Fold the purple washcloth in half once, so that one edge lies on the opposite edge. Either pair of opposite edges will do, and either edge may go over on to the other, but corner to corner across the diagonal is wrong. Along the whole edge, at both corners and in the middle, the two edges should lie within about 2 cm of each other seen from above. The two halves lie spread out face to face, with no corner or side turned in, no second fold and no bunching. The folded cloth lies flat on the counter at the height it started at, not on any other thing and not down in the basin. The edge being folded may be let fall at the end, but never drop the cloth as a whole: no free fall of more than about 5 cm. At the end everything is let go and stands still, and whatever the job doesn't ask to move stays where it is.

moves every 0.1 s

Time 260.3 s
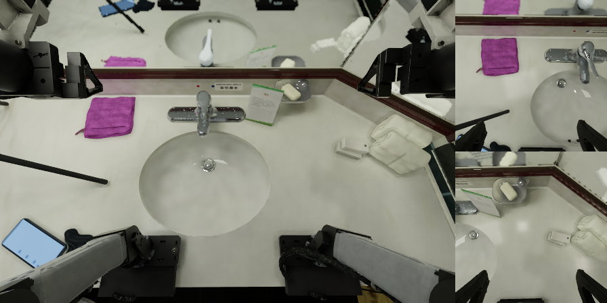C567 R570569309501589546600500499093 L431567307498588547600501503093

L498509505500500501460
L496518510500500503460
L492534518500500505460
L488541525502500508472
L485548534504501510481
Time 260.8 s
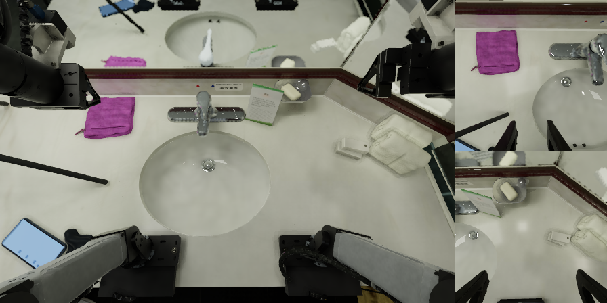C567 R570569309501589546600500499093 L429581310496591542600503503030

L482551540506501512495
L480552546508502514500
L478554549507502514500
L478555551508502515500
L478554551508502515500
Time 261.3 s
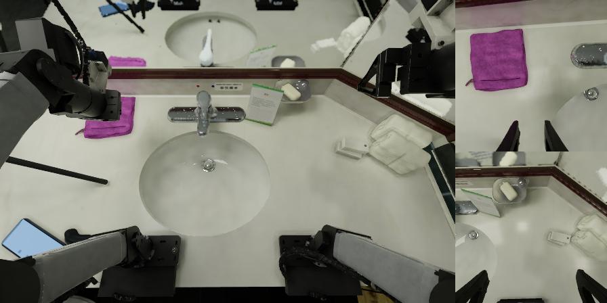C567 R570569309501589546600500499093 L424608323486590542599515501027

L479550549508502514500
L479546548508502514500
L481538543508501513500
L484532537508501512500
L487523530507501510500
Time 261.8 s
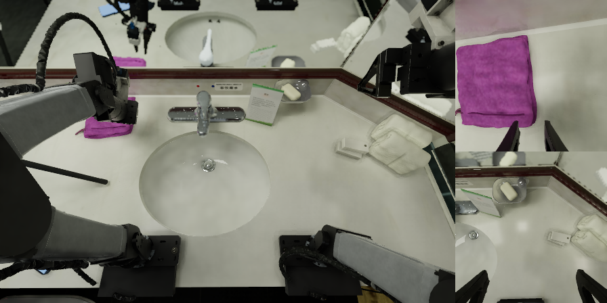C567 R570569309501589546600500499093 L418629335476586544596527500027

L489517525506501508500
L492510519504501506500
L494507513503501505500
L496504508502501504500
L498502505501501503500
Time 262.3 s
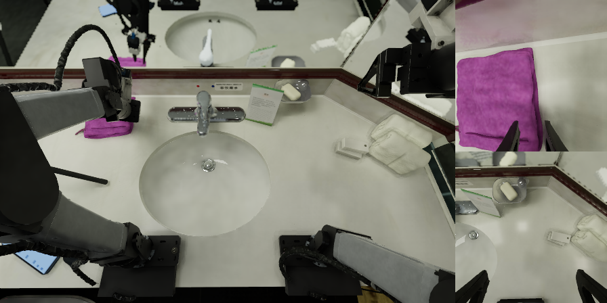C567 R570569309501589546600500499093 L416633341472583549595531501027

L499502502
L499504501
L499504500
L499504500
L500503500
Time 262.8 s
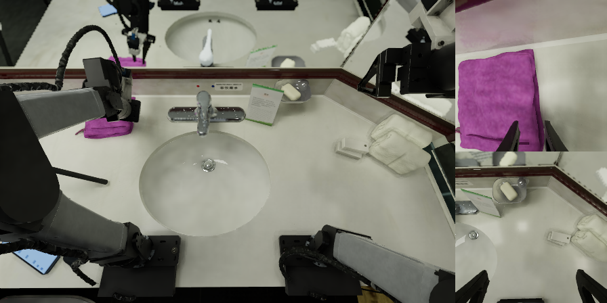C567 R570569309501589546600500499093 L416633341471582549595532501027

hold
hold
hold
hold
L500507501501500500500
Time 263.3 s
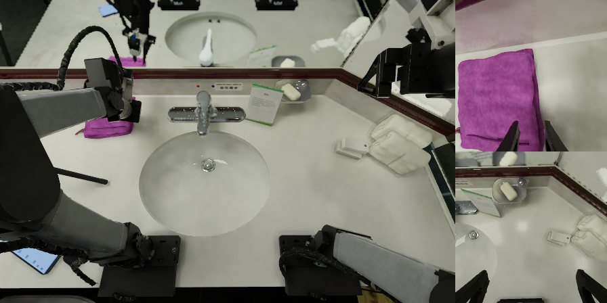C567 R570569309501589546600500499093 L416633341471582549594533500027

L501513501503501500500
L499519500503501500500
L498520501503501500500
L496515503503501500500
L497510503504501500500
